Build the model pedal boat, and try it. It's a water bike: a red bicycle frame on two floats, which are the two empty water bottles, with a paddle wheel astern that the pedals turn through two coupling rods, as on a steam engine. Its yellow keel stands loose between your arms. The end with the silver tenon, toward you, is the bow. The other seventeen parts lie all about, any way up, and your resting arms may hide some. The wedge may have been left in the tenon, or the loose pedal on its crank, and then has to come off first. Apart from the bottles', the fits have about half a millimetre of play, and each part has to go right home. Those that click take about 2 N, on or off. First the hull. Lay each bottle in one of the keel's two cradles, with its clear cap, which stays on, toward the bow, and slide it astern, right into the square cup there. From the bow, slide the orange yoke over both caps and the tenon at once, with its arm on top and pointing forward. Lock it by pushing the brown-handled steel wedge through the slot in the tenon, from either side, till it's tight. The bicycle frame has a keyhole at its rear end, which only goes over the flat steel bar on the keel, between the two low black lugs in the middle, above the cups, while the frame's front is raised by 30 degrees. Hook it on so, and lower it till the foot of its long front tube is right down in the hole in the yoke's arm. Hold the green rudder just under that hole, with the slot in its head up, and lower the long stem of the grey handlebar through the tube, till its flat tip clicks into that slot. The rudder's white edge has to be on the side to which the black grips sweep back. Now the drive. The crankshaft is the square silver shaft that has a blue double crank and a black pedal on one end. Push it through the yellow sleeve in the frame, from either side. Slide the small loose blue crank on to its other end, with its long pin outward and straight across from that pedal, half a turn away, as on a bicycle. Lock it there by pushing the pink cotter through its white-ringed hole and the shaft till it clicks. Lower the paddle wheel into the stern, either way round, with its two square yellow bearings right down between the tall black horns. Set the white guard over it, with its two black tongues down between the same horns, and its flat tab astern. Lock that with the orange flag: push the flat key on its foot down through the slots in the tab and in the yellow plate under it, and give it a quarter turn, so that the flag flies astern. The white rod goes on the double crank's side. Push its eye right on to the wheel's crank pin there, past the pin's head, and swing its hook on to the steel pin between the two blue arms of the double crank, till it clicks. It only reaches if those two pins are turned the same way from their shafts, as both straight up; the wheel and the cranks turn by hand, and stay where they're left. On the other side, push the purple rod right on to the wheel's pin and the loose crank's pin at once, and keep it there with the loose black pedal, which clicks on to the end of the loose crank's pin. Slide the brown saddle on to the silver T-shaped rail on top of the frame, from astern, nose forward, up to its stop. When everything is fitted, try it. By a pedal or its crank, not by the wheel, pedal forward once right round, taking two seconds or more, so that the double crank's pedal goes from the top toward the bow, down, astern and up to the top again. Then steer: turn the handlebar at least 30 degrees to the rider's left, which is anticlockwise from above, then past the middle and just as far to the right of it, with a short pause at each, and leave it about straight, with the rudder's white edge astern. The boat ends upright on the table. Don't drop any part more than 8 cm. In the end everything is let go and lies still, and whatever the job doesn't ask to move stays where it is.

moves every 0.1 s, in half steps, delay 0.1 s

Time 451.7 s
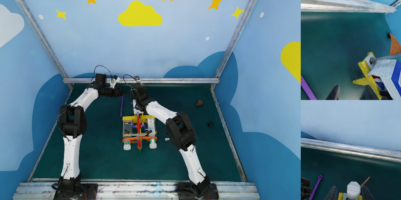C552 R480676417482536591598499520034 L457692417577553534563437455035

R503484501
R503484501
R503484501
R500486500
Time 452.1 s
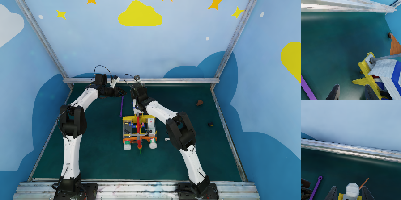C552 R481675417482536591598499520034 L457692417577553534563437455035

R497486499
R497486499
R497486499
R497486499
R497486499
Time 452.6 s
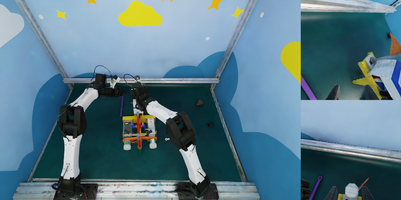C552 R481675417482536591598500520034 L457692417577553534563437455035

R499488498
R499492498
hold
hold
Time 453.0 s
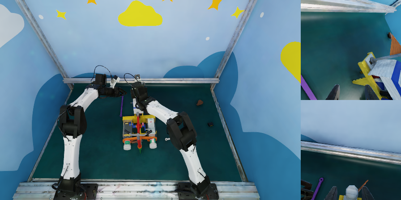C552 R481673417481535592598500520034 L457692417577553534563437455035

R500506500
R500506500
R500506500
R500506500
R500506500
R500506500
R500506500
R501506497499504498490
R503504497500510500490
